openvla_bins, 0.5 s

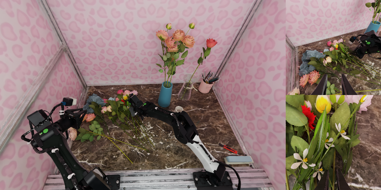R -59 106 985, -25 8 96, 90 -36 27, 15. L -304 82 670, 37 -42 83, 92 29 -27, 25. Camera 876, -1 -63 -77

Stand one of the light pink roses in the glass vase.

127 129 142 129 130 130 41 128 128 128 128 128 128 69
